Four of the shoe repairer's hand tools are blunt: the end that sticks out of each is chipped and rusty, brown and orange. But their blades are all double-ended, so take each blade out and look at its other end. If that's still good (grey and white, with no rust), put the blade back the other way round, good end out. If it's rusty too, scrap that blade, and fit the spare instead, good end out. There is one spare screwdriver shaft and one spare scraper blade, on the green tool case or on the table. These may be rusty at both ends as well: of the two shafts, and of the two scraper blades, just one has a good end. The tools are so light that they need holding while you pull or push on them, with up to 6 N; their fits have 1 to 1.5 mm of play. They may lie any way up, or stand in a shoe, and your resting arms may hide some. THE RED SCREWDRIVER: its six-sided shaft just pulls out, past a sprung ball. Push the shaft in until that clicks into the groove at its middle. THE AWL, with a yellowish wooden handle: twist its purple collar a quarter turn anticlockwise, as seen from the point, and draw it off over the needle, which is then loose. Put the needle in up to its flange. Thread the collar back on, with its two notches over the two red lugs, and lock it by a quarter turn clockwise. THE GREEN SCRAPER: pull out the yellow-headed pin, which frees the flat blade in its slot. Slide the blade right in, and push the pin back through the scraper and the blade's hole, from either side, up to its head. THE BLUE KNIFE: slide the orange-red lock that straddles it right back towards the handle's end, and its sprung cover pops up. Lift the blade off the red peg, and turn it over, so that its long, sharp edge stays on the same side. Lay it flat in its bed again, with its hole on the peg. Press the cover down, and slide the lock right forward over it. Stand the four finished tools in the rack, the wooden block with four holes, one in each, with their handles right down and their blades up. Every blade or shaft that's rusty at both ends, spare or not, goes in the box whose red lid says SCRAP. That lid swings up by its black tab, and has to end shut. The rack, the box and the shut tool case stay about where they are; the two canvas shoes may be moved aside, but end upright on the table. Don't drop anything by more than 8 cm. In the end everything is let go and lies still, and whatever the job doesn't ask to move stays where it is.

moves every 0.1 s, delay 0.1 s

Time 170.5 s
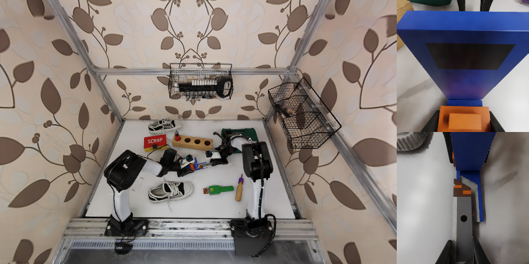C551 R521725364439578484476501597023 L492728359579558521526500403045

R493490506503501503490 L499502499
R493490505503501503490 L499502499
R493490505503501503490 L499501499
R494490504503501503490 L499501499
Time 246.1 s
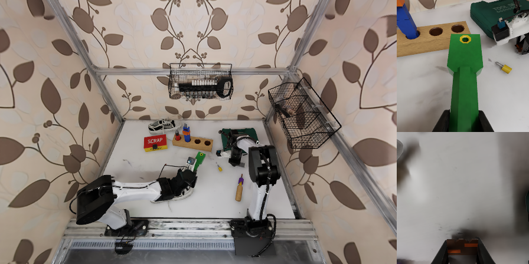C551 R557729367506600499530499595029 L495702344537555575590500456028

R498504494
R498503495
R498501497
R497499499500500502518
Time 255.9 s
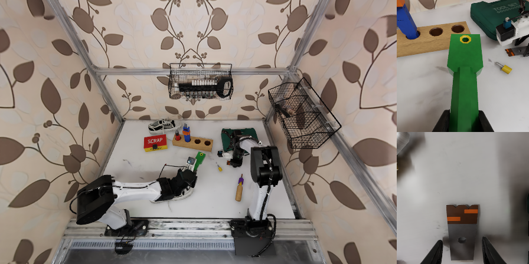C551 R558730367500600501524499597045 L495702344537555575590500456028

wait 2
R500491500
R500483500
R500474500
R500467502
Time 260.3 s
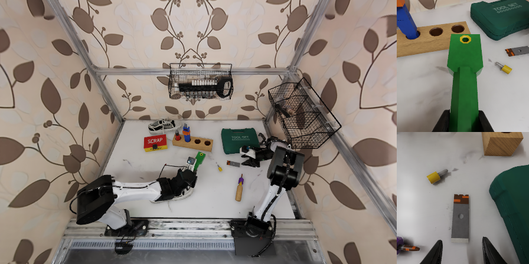C551 R567716365430570516520498598046 L495702344537555575590500456028

R498499501
R500494501
R500494501
R495498502501500499500
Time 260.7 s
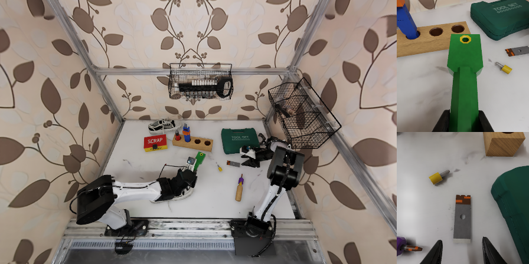C551 R567716365430570515520499598046 L495702344537555575590500456028

R491501505502501498500
R493508505502502498500
R495514503
R495520499500501498500
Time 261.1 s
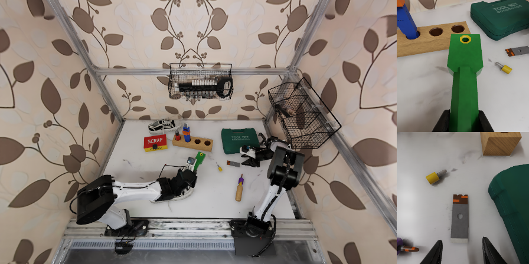C551 R567717367431570517522498598046 L495702344537555575590500456028

R494526494498501499500
R491530493496501500500
R487532493496500500500
R482532494496499500500
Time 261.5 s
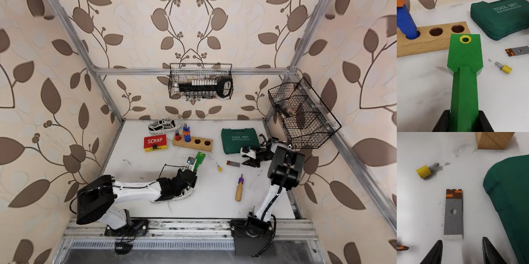C551 R570720368432570521525495597046 L495702344537555575590500456028

R478531493497497500500
R477527493497496500500
R479524492497496500500
R479518492497496500500
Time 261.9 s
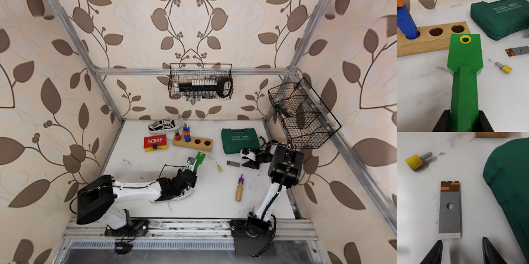C551 R570726368433571523527495596046 L495702344537555575590500456028

R478515490496496500500
R478514489496496500500
R477514488495496501500
R477513488495496501500
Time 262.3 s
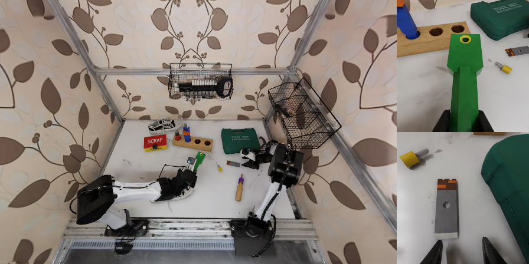C551 R571727369433571523528494596046 L495702344537555575590500456028

R477513488495495501500
R480511490496496500500
R487507494498497500500
R495505497499499499460
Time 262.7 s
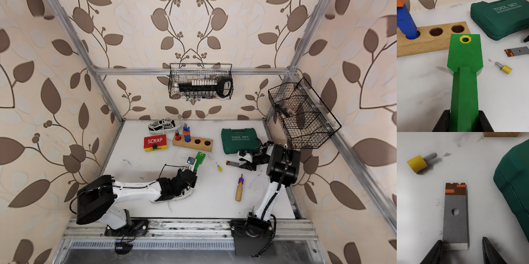C551 R566729367431570519525498597046 L495702344537555575590500456028

R499505497499499498460
R502504499500499497475
R504503501501499497500
R504503501501499497500
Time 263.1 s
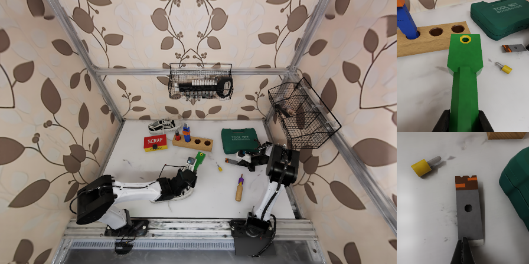C551 R564729366430569518525500597000 L495702344537555575590500456028

R504502501501499497500
R503502501
R503493501
R502484501
R491469502
R479455503
R478455504
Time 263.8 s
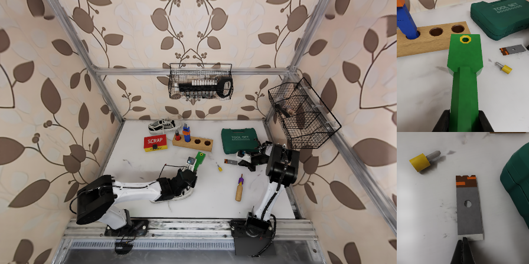C551 R564729366433573517523499597000 L495702344537555575590500456028

R484463503501502504500
R494477501499503505500
R496484499498503505500
R497484499499503505500
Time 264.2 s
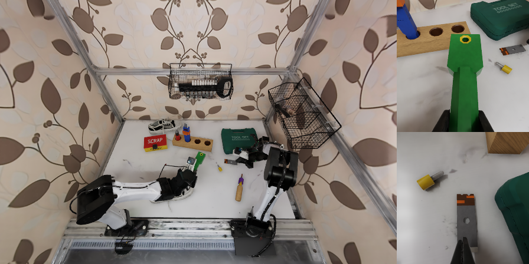C551 R560722367435574517522497598000 L495702344537555575590500456028

R497484500499503505500
R497484501500502505500
R497485502502501505500
R497489503502501504500
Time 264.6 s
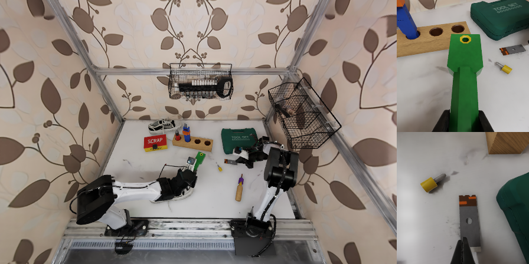C551 R560721366434573516523499597000 L495702344537555575590500456028

R497494501
R499498501
hold
hold
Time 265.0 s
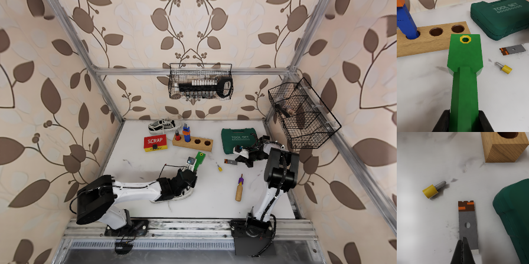C551 R559718367432571517524499597000 L495702344537555575590500456028

hold
hold
R504505502500499499540
R507509503500498499540
R509513504500497500533
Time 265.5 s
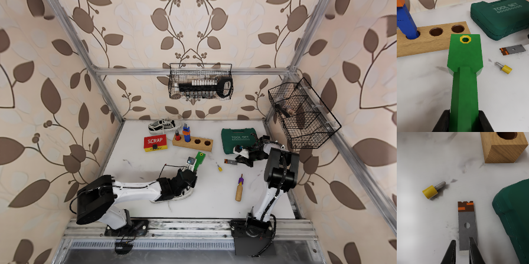C551 R559718367432571518524498597027 L495702344537555575590500456028

R510519502498496500509
R508524499497495500505
R507524498497494500500
R502524498498495500500
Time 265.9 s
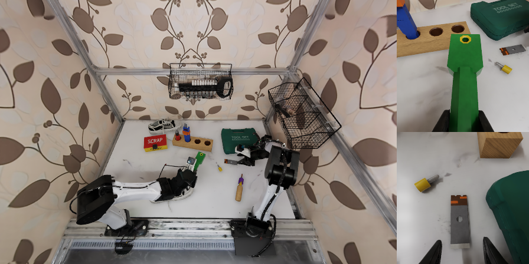C551 R562720370431571517522497597048 L495702344537555575590500456028

R498526497498496500500
R494529496498497500500
R493531497
R494530496
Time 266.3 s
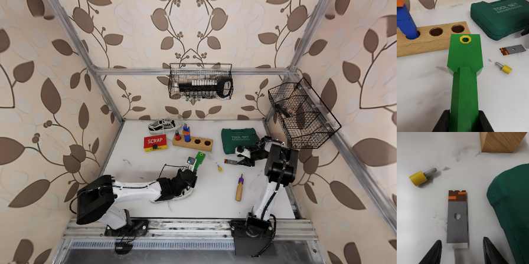C551 R563724371431571517521497598048 L495702344537555575590500456028

R494528495497498500500
R494522495497498500500
R494518494497498500500
R494516493497498500500
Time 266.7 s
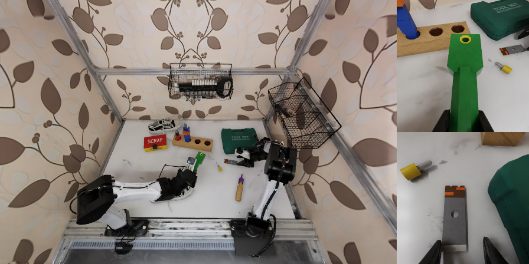C551 R563728371431571517521496598048 L495702344537555575590500456028

R494516492496498500500
R493516491496498500500
R493516491496498500500
R494514492496499500500
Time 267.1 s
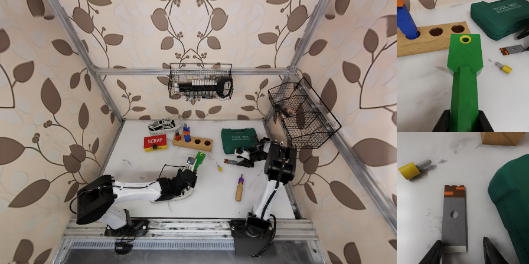C551 R563728371431571517520496598048 L495702344537555575590500456028

R498509495
R499508496498499499460
R500508496498499499460
R502507499499499498472
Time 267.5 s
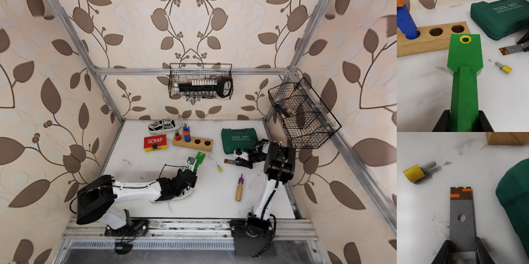C551 R561730370430569515520499598029 L495702344537555575590500456028

R502507499499499497472
R503507499499499497472
R503499499499499497490
R503490499499499497490
R491475500499499497490
R480460501
